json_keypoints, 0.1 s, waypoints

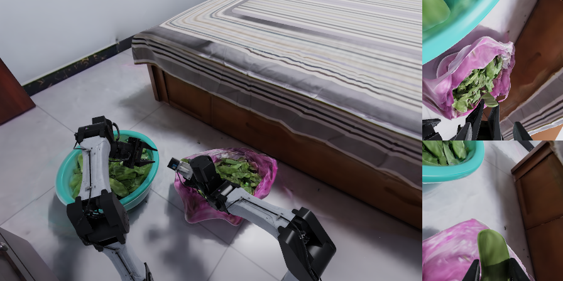R 386 109 219, 77 47 -42, 63 -48 61, 28. L 391 240 264, 35 -67 -66, 77 -19 60, 40. Camera -88 12 890, 67 2 -75, 2 -100 0
{"right": {"points": [293.6, 52.5, 270.2, 371.2, 120.7, 204.6, 401.6, 97.5, 234.2]}, "left": {"points": [349.7, 319.8, 343.1, 414.6, 234.1, 282.0, 368.4, 245.5, 246.1]}}

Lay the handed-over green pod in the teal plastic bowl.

{"right": {"points": [299.1, 68.8, 264.8, 380.3, 145.5, 215.1, 407.5, 121.1, 243.7]}, "left": {"points": [350.2, 295.9, 345.7, 411.8, 204.5, 289.6, 368.5, 219.0, 250.5]}}
